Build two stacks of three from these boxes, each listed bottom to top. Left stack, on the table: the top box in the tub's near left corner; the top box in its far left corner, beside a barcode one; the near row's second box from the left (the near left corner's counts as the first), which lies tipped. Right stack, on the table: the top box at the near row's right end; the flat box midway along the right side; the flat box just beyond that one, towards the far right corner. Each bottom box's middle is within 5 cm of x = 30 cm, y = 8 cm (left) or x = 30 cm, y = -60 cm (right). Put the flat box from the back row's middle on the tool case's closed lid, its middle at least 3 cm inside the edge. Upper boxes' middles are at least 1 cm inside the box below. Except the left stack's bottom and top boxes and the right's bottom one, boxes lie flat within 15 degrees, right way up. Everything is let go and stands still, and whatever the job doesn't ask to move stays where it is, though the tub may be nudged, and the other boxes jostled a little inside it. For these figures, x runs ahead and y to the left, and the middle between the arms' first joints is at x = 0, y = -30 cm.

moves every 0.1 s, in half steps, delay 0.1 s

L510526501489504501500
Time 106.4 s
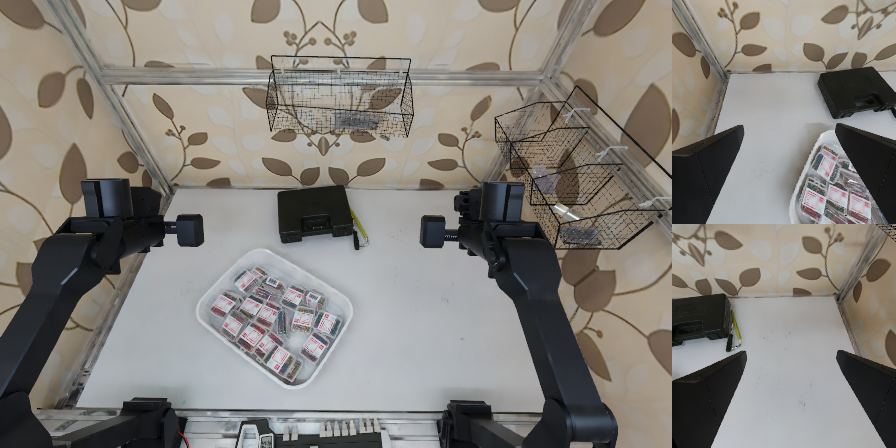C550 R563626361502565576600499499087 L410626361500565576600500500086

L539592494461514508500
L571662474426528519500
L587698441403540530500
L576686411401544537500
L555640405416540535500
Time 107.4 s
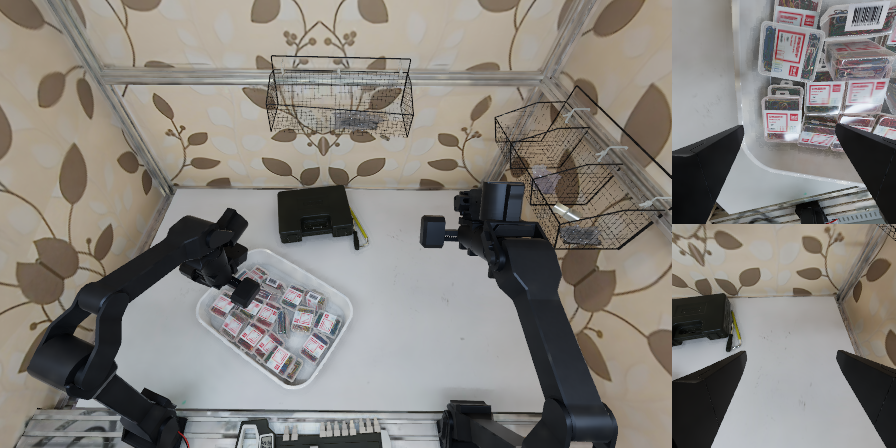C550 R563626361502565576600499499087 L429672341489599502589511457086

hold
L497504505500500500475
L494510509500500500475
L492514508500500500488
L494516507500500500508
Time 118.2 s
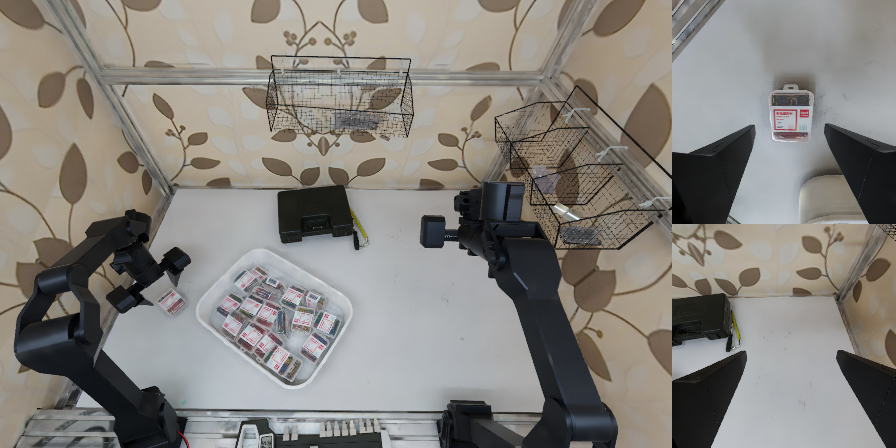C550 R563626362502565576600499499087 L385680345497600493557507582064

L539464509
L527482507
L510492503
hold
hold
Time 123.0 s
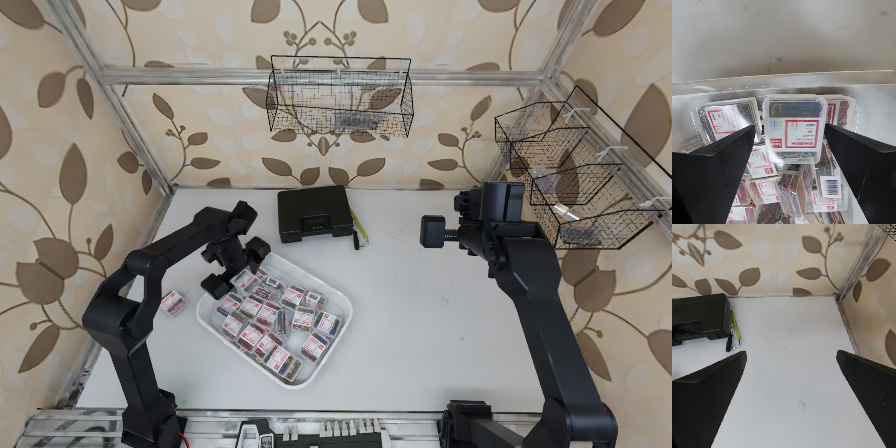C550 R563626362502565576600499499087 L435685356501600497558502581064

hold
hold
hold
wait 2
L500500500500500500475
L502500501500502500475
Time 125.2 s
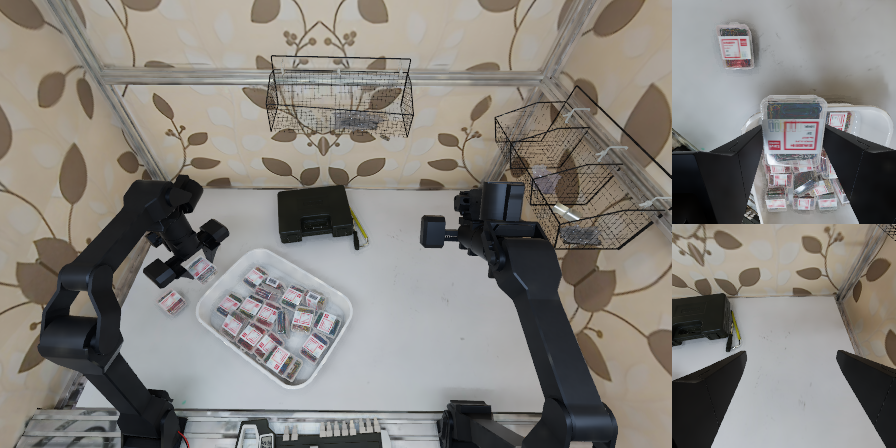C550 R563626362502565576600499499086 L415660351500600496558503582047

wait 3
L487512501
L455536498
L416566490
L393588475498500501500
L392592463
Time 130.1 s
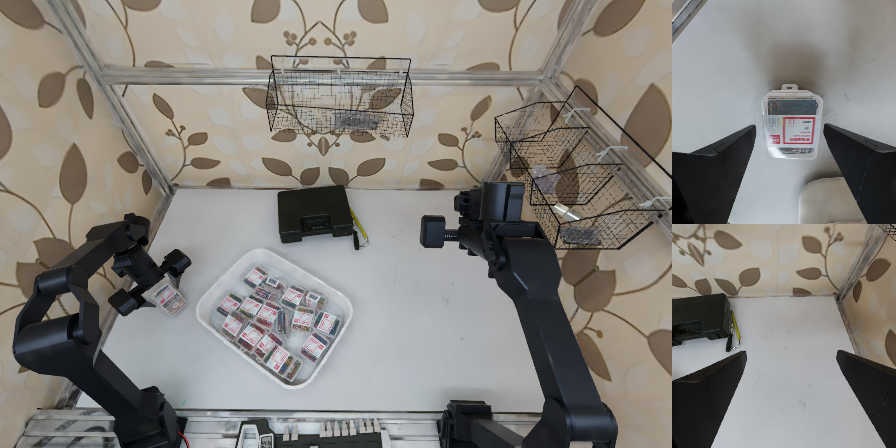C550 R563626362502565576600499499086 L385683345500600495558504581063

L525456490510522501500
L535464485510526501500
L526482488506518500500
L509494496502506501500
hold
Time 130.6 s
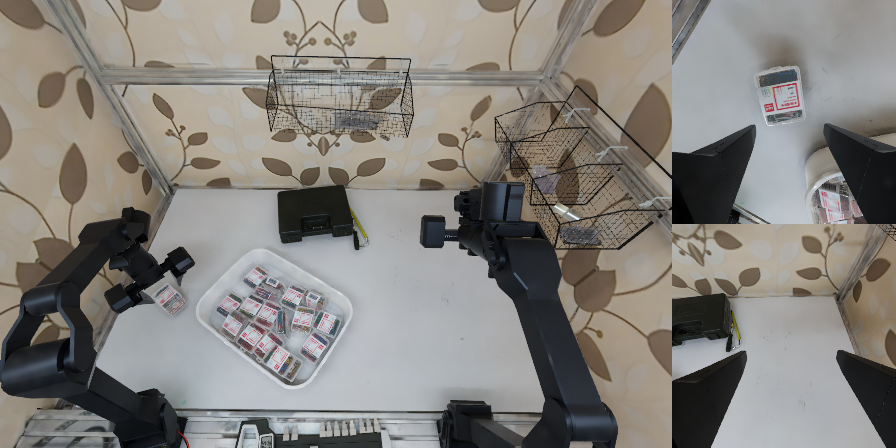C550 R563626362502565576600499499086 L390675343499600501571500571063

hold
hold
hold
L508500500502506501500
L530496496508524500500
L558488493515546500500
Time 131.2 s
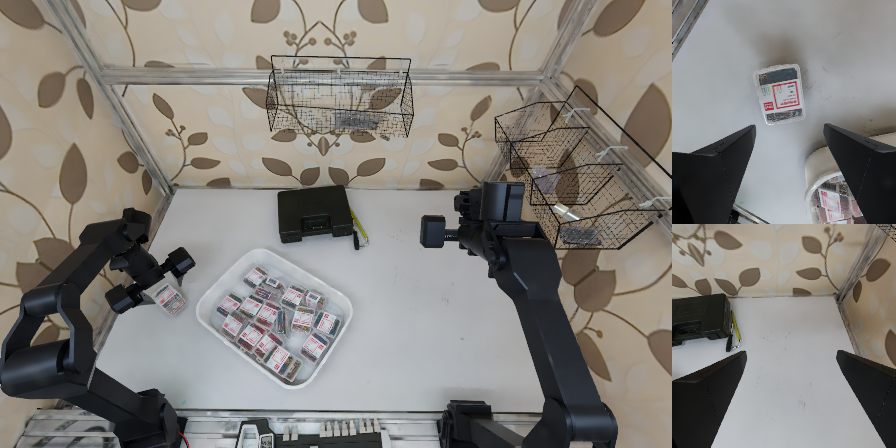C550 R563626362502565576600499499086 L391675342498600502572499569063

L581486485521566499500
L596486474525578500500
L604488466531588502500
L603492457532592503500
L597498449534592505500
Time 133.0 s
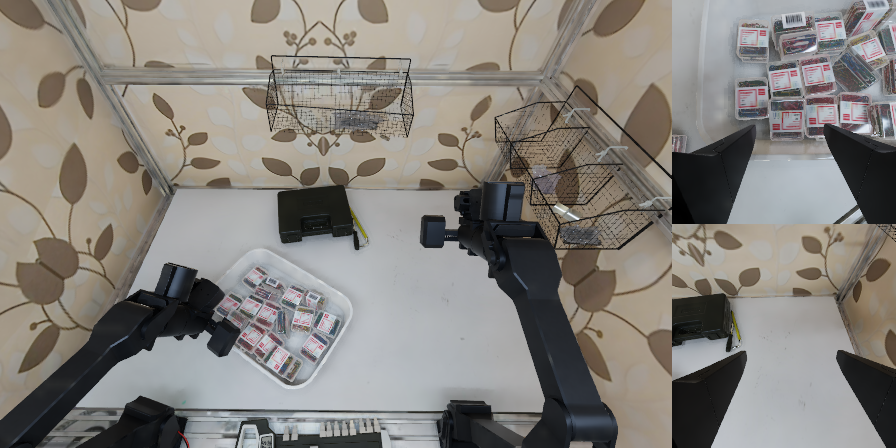C550 R563626362502565576600499499086 L431673325524590537584499446063

L500508506
L501508504
L501508504500498500500
L501508504
L501508504
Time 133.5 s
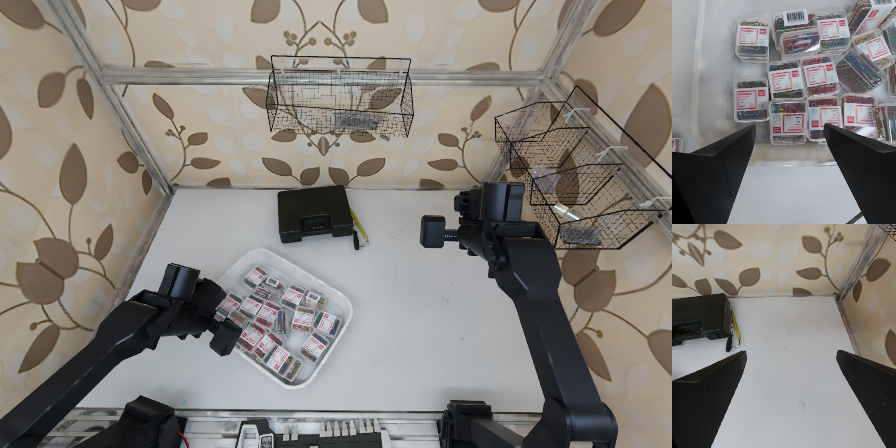C550 R563626361502565576600499499086 L431675326524590537585499447063

L501510504
L503510505
L503510503
L501508504502500501500
L501508504
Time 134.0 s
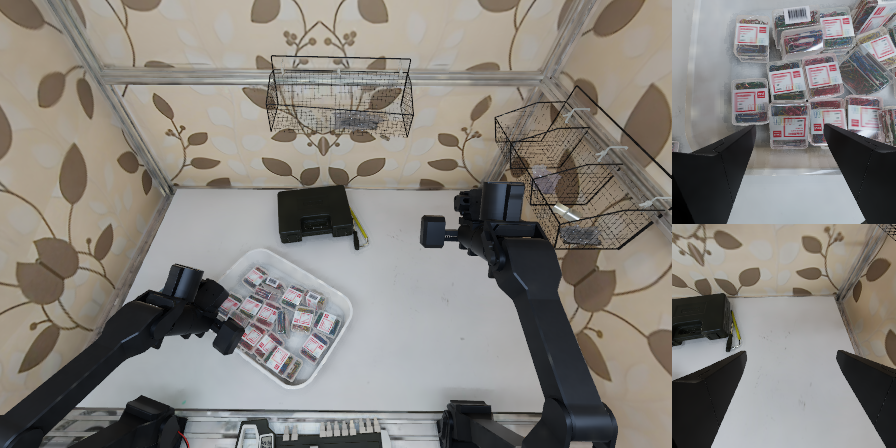C550 R563626361502565576600499499086 L432677327524589538585499447063

L503508505
L503506505
L501508502
L501510502
L503508505
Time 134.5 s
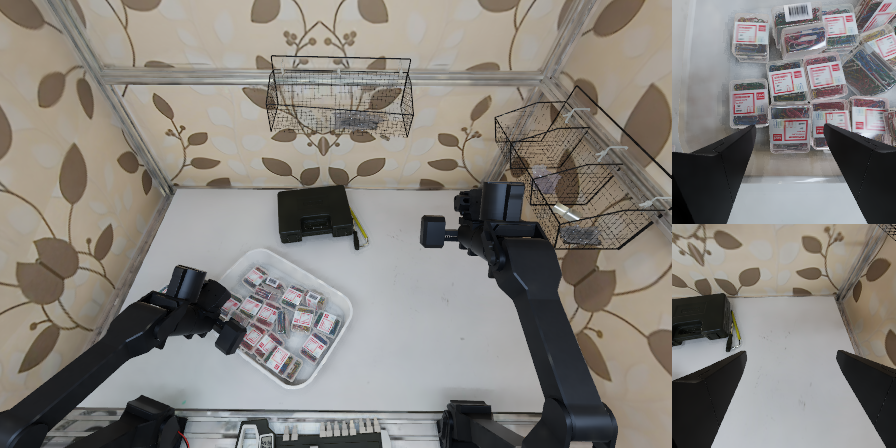C550 R563626361502565576600499499086 L432679328524589538585500447063

L503508505
L503508505
L501510502
L501510502
L501510502
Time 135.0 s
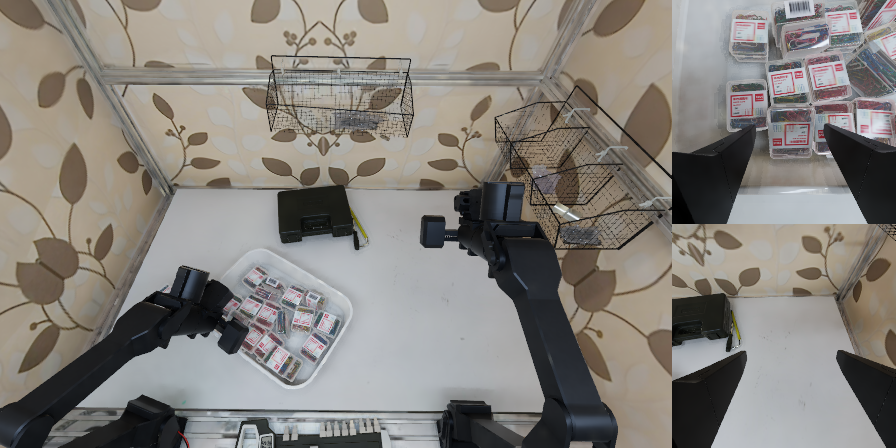C550 R563626361502565576600499499086 L433681329524589538585500447063

L503508505
L503510505
L503508505
L501508502
L501508504
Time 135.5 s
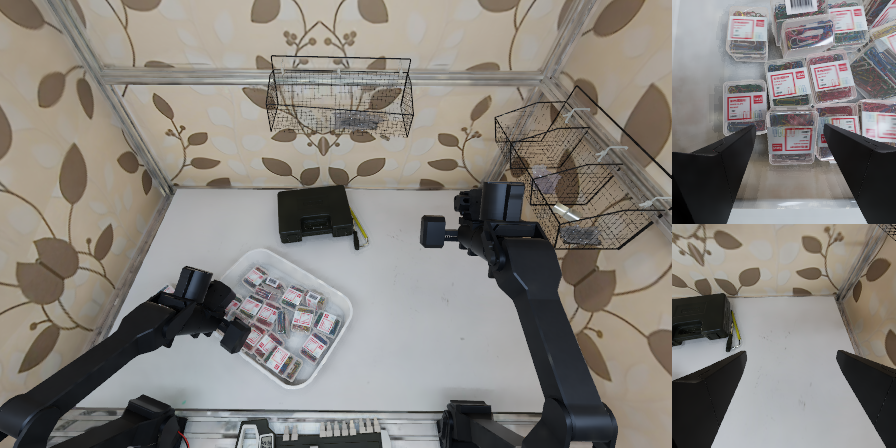C550 R563626361502565576600499499086 L433683330524589538585500447063

L501510502
L503508503
L503508503
L501510504
L503510503
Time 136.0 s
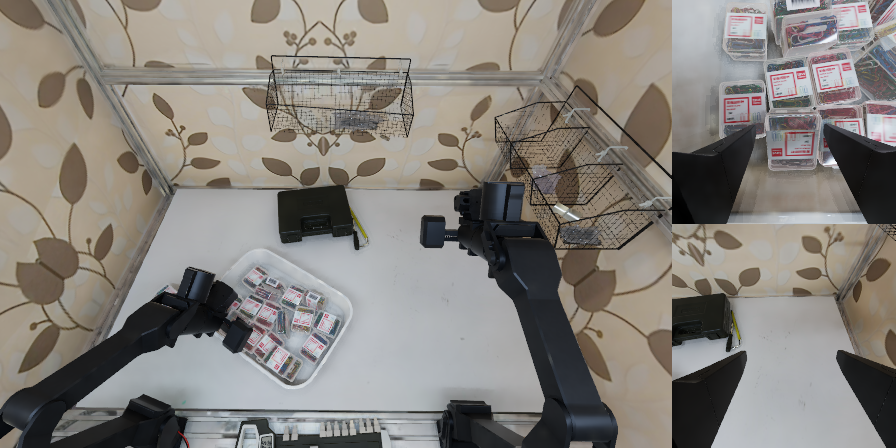C550 R563626362502565576600499499086 L434685331524589538585500447063

L503508503
L501506502
L501504504
hold
hold
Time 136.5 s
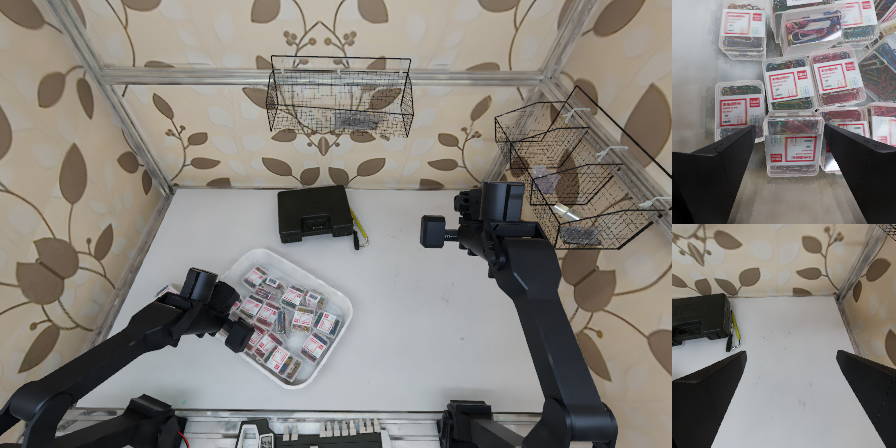C550 R563626362502565576600499499086 L434686331524589538585500447063

hold
hold
L500500500500500500477
L500500500500500500477
L500500500500498500489
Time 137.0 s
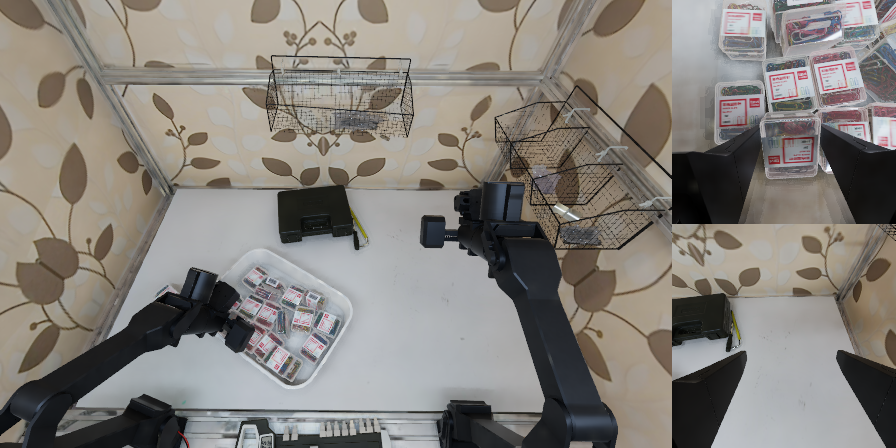C550 R563626362502565576600499499086 L434686331524589538585500447050

L500498500500500500493
L500488500500500500493
L500476500500500500493
L500450500
L500432500
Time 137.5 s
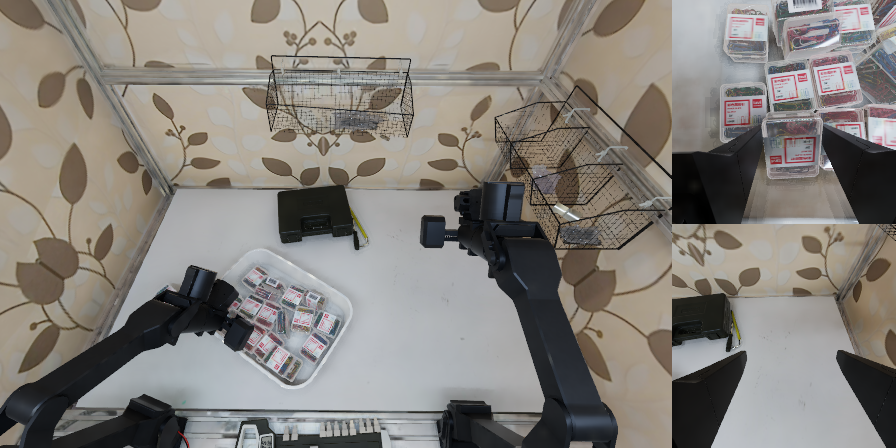C550 R563626362502565576600499499086 L434683331523590538585500447048

L499424502498494499490
L498424501496488499490
L478432506494482498490
L460442510492476498504
L453458512492476498500
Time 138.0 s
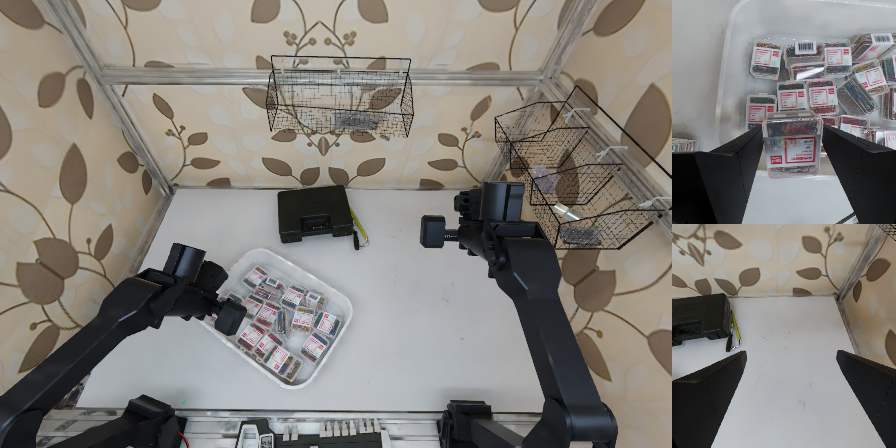C550 R563626362502565576600499499086 L431666333520591537590498456047

L456466511494480498500
L474484505496488499500
L491494502
hold
hold
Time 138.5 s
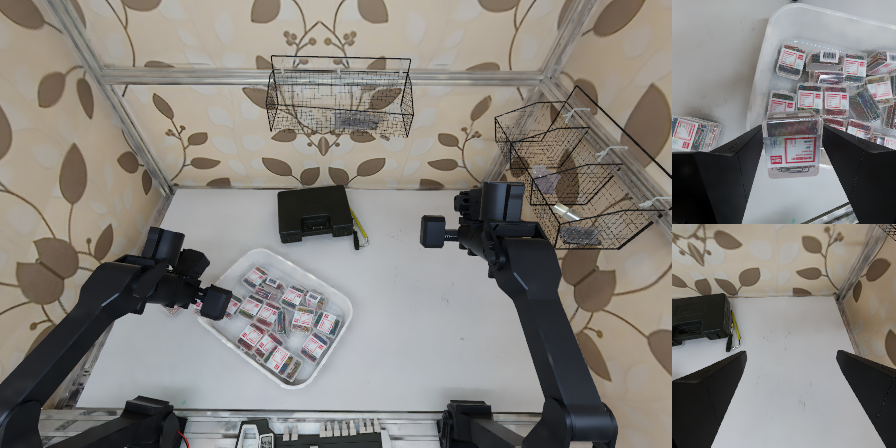C550 R563626362502565576600499499086 L424660334517592536594496466047

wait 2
L495500503498496499500
L480504513492480498500
L459512522483460495500
L438518531477440494500
L422524535473426493500
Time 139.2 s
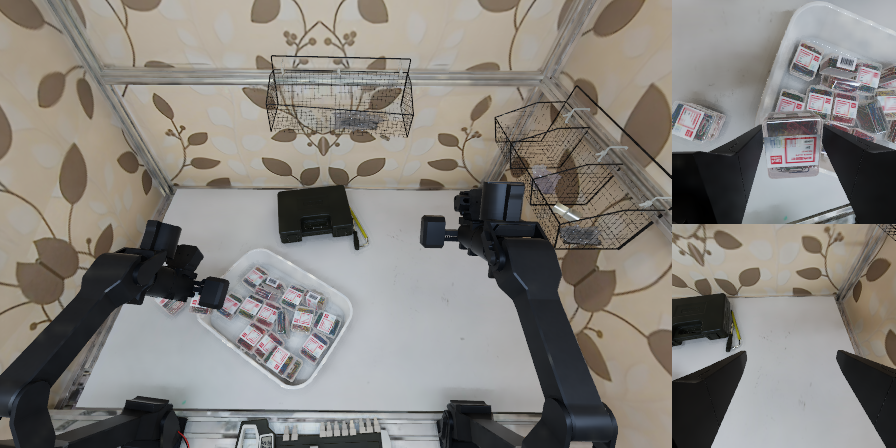C550 R563626362502565576600499499086 L419662338513594531599492485047

L410530534471418492500
L401536527469414492500
L399540520469414494500
L405536514472420495500
L418534505476432496500
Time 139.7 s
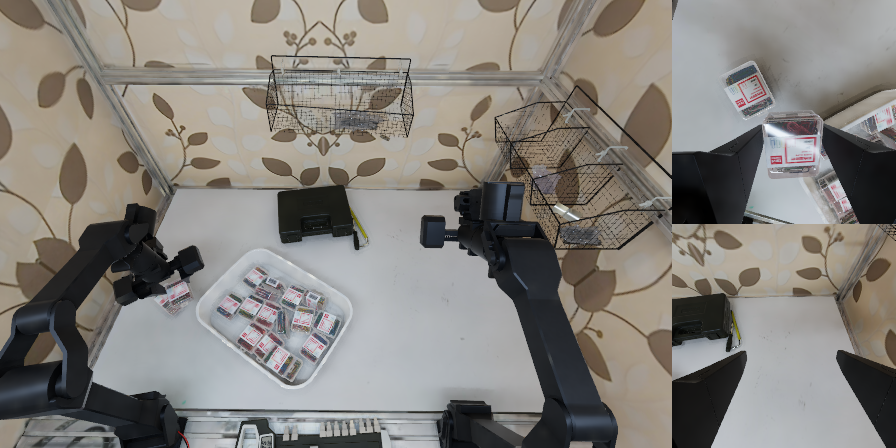C550 R563626362502565576600499499086 L396670345503599510583492556047

L436528499482448497500
L461518498490468499500
L485508500496486499500
L498504499
hold
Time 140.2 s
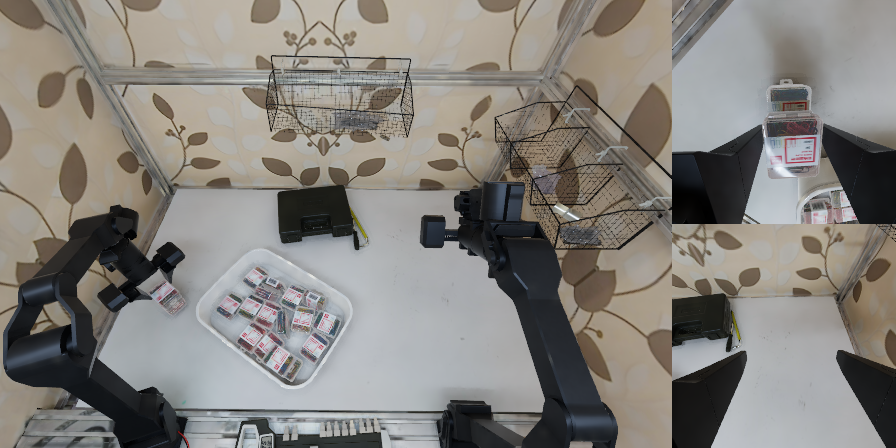C550 R563626362502565576600499499086 L385675345502600500560499580047

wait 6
L498502501
L495502505
L492502506
L492502506
L492502506
L492502506
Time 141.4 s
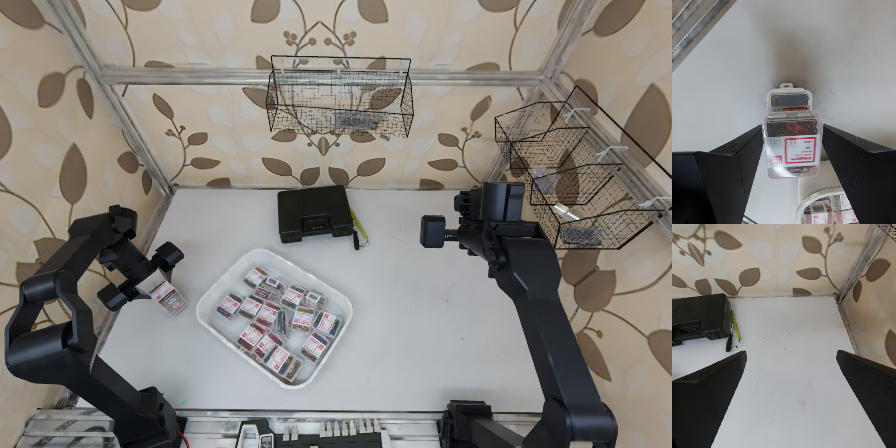C550 R563626362502565576600499499086 L384676346502600499560499580047

L494502507
L492500506
L494502507
L494504507
L493504504
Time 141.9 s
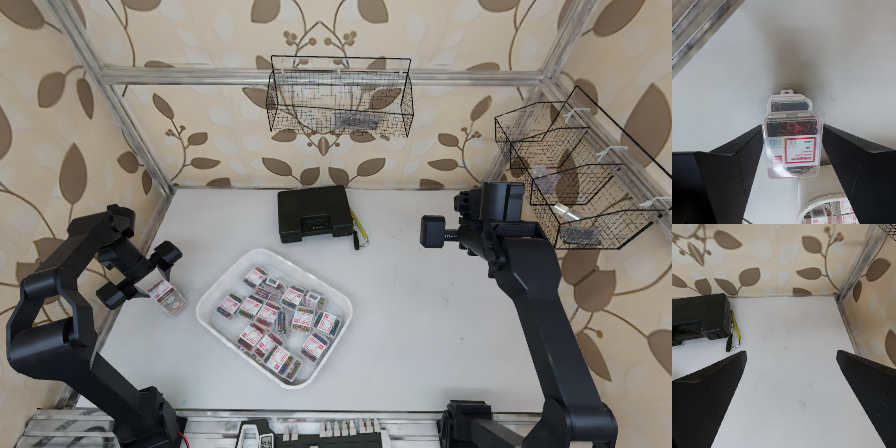C550 R563626362502565576600499499086 L382677347502600499560499580047

L493502504
L495504503
L499508504
L499510502
L499508502
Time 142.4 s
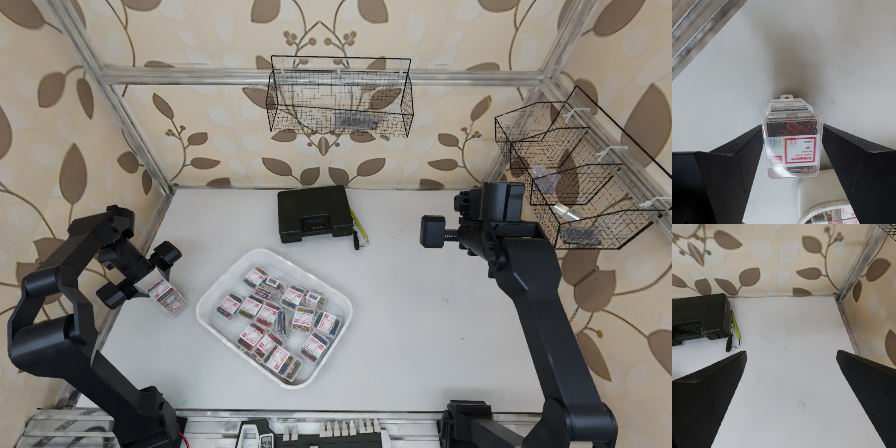C550 R563626362502565576600499499086 L381678348502600500560499580047

L500508500
L500508500
L500506500
L499508502
L500508500499500502490
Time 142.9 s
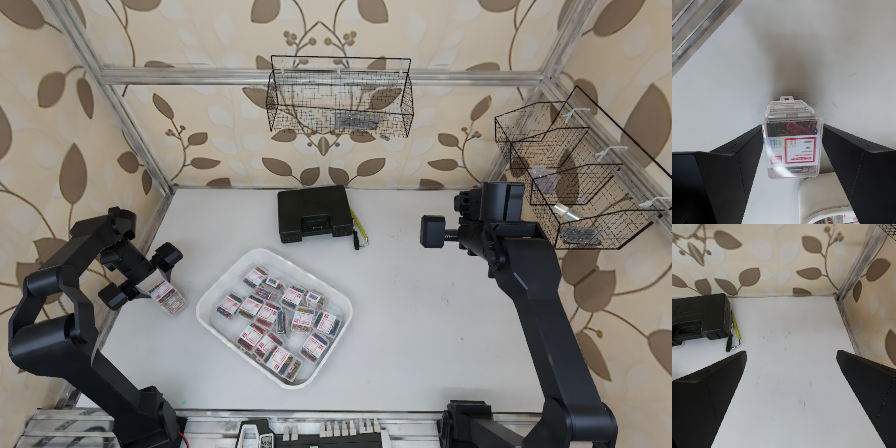C550 R563626362502565576600499499086 L381679348502600500560499580047

L500500500500500500490
L500500500500500500504
L500500500
L500500500
hold
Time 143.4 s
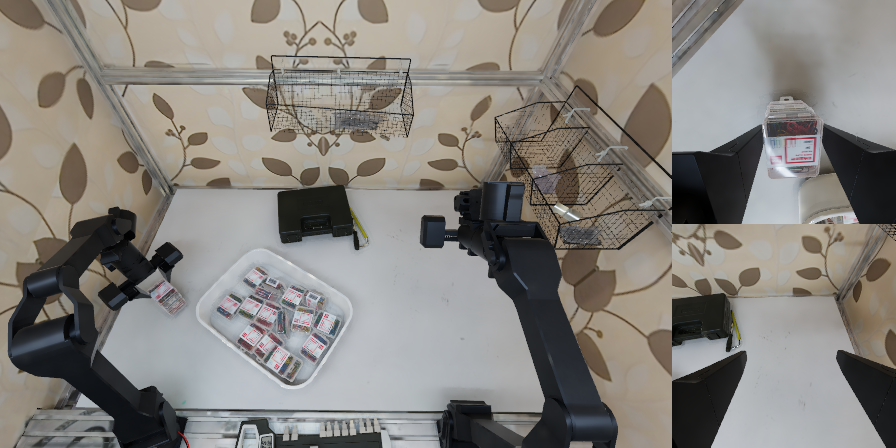C550 R563626362502565576600499499086 L381679348502600500560499580047

L500500500500500500533
L500500500500500500533
L501488498500500500522
L498474501
L498452501
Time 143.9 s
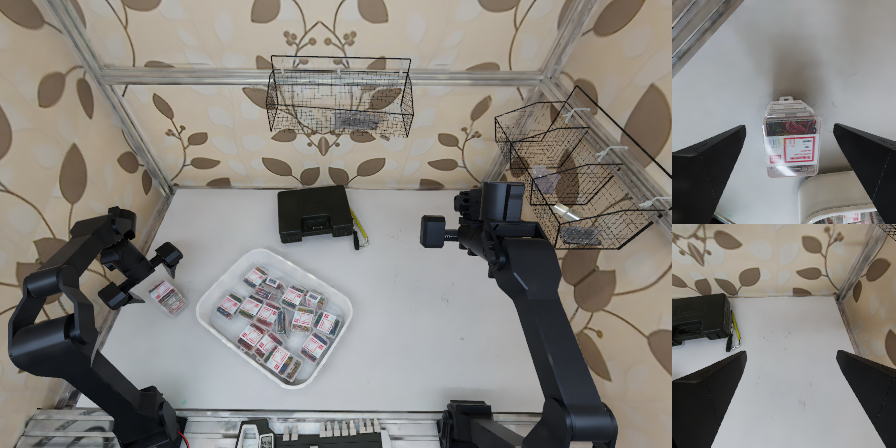C550 R563626362502565576600499499086 L381678348502600500560498580081

L500436500
L502442499
L500454500
L498478499
L500492500
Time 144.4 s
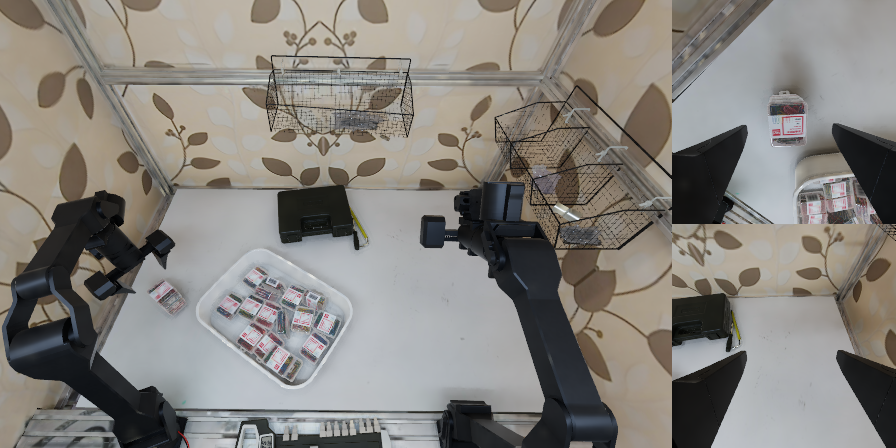C550 R563626362502565576600499499086 L381666348502600501560498580079

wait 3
R496500501
R487506503497500505500
R469512506493498511500
R454518510490498516500
R441522511485498519500
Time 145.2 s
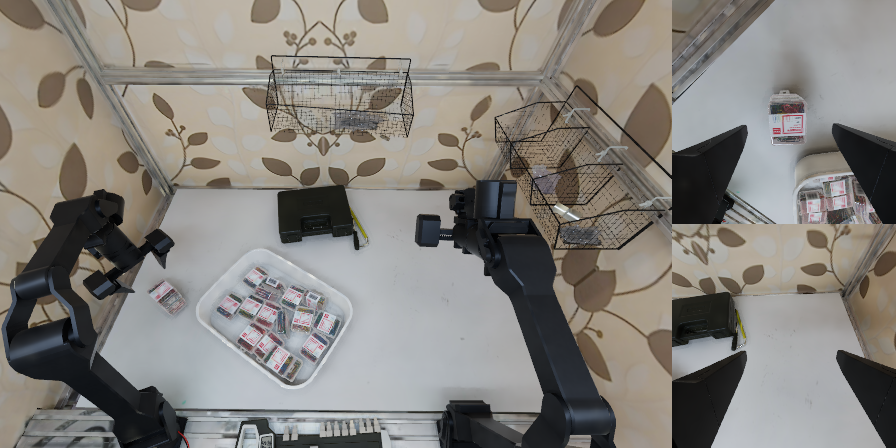C550 R559627362498567574600503499086 L381666348502600500560498580079

R427526509480500521500
R414530506477500523500
R402536501475500524500
R393542496471502523500
R384544485467504522500
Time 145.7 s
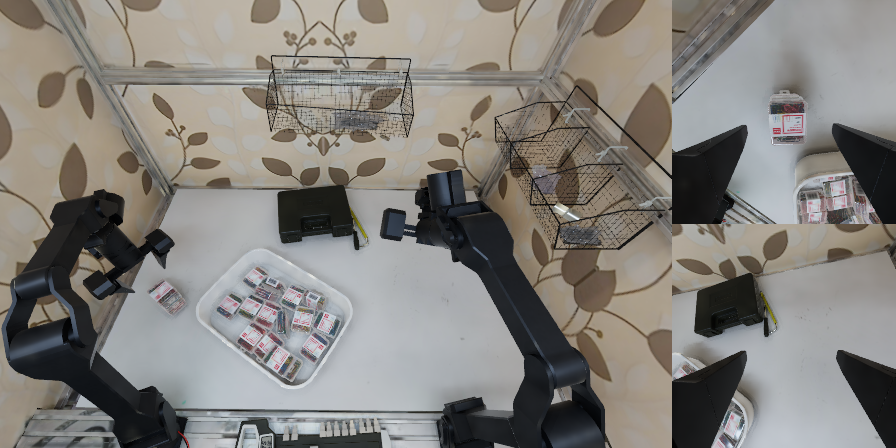C550 R538635364485578560598521496086 L381666348502600500560499580079

R378546475464506519500
R377548465465506515500
R376554454462508510500
R376554444463510507500
R381552433464512503500
